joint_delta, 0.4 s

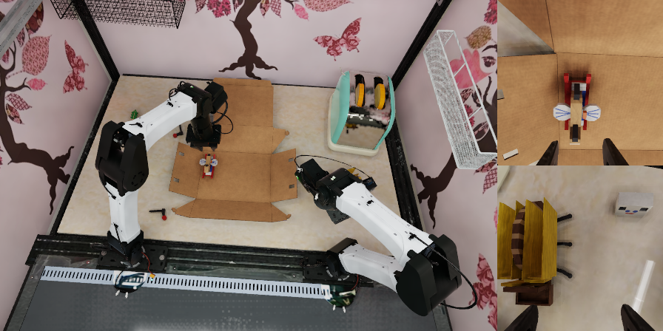R joints 34 61 42 -71 34 101, 172 -303 112, 33 -46 -82, -90 -43 -11, 67. L joints -28 114 98 -72 1 -30, 336 115 109, 3 -3 -100, 1 -100 3, 36. Camera -184 -35 915, 50 1 -87, 6 -100 2

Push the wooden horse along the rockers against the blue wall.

R266429460523459298501 L494504483488495494501
